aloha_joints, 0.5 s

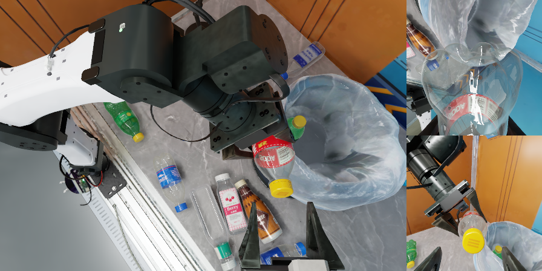R joints 42 49 50 4 -9 -3, 230 -61 391, 63 77 7, 77 -64 6, 69. L joints -39 97 122 -72 15 -105, 295 14 360, 35 -62 -70, 74 -27 62, 56. Camera 148 -1 747, 18 23 -96, 77 -63 0
[-0.675, 1.693, 2.129, -1.249, 0.265, -1.830, 0.61, 0.731, 0.862, 0.865, 0.068, -0.154, -0.048, 0.74]

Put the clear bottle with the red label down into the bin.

[-0.672, 1.673, 2.128, -1.227, 0.268, -1.817, 0.54, 0.723, 0.843, 0.864, 0.076, -0.171, -0.045, 0.74]
